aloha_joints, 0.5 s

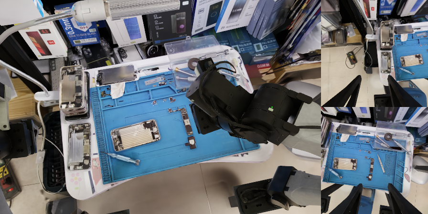R joints 47 68 62 -60 18 35, 217 -90 181, 48 7 -87, 15 -99 0, 57. L joints 29 63 66 -68 17 31, 233 330 214, 49 -5 -87, -9 -100 1, 60. Camera 8 65 780, 36 -7 -93, -20 -98 0
[0.512, 1.094, 1.155, -1.185, 0.301, 0.537, 0.65, 0.813, 1.183, 1.080, -1.046, 0.320, 0.603, 0.62]

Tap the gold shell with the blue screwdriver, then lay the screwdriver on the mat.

[0.512, 1.094, 1.155, -1.185, 0.301, 0.537, 0.65, 0.813, 1.183, 1.080, -1.054, 0.325, 0.604, 0.62]
